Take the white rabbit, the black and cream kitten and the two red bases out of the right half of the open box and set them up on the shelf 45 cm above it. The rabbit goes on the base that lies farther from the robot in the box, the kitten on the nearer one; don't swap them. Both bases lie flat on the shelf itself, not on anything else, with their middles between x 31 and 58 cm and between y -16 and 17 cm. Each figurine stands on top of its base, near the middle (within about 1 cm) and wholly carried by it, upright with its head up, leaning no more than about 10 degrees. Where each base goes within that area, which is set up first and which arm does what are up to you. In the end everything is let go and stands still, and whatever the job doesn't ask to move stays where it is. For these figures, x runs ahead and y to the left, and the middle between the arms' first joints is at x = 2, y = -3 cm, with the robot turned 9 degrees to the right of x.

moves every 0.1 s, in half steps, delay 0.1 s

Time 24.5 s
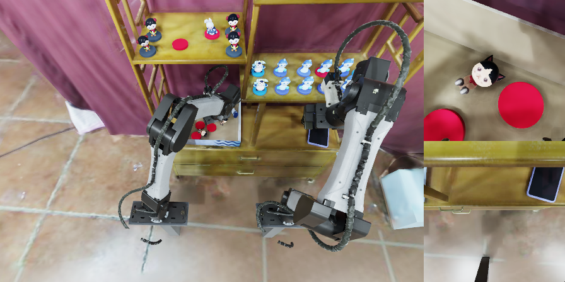C557 R578629349501589546600501497093 L496693407474580554592504538062

L528502503502504493500
L528502503503504495500
L524502504503504495500
L519502503
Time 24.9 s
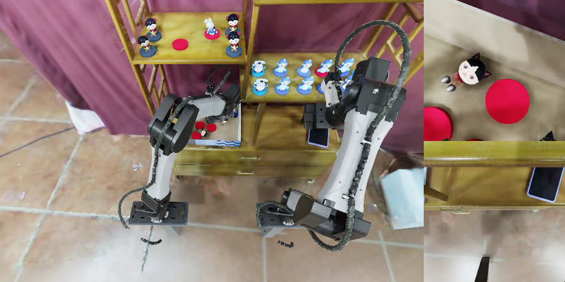C557 R578629349501589546600501497093 L500692408478581555593501536062

L514502505
L511502503
L509502504
L509502504
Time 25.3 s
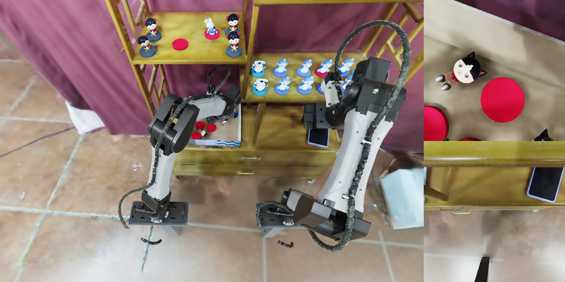C557 R578629349501589546600501497093 L501692408479581555593500536062

L509502504
L507502502
hold
hold
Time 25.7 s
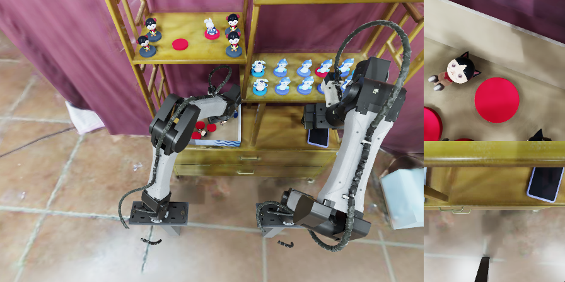C557 R578629349501589546600501497093 L502693408479580556594499535062

hold
hold
L495510512499498502500
L492522525497496505500
L491532529497496505500
